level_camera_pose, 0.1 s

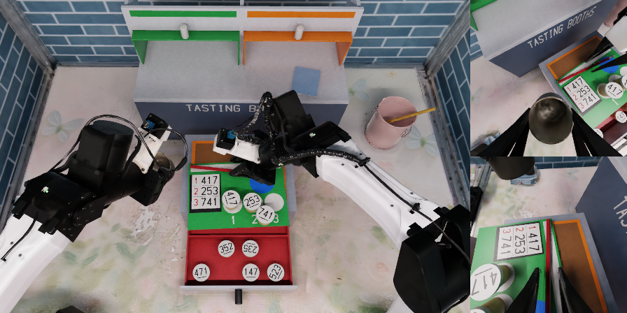R -5 707 334, -70 71 9, 10 -2 99, 28. L -156 636 300, 31 77 56, 84 4 -53, 55. Camera 867, -1 89 45, 100 1 0
R499677334430571509510498599028 L461659325531577556584504447055

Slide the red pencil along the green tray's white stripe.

R499680334431572509511498599028 L461659325532577556584504446049
